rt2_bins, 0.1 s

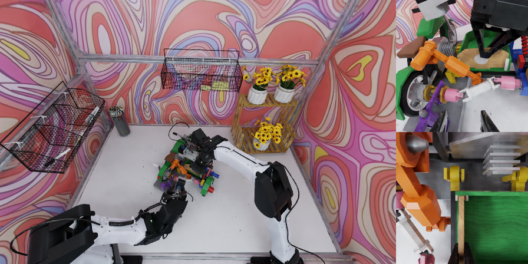R 367 14 99, 17 31 -94, 89 -46 1, 4. L 265 81 107, 93 -17 -31, -25 -94 -24, 33. Camera -90 15 818, 70 -1 -72, 0 -100 2

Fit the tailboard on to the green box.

0 128 128 128 128 128 128 255 128 128 128 128 128 128 169
